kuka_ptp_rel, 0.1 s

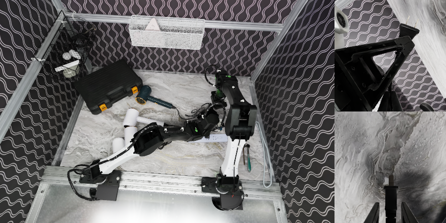R joints 4 122 103 -67 1 82, 429 -285 88, 8 -3 -100, -98 -20 -7, 28. L joints -65 150 118 17 -50 110, 399 -242 133, 96 -24 -16, -1 54 -84, 4. Camera -163 -30 988, 51 2 -86, 7 -100 1

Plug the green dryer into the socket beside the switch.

R: PTP_REL {A1 -0.02, A2 -0.20, A3 -0.38, A4 0.29, A5 -0.07, A6 -0.03}
R: GRIP(0.0)
L: PTP_REL {A1 0.02, A2 -0.01, A3 0.06, A4 0.04, A5 -0.03, A6 0.00}
L: GRIP(0.0)
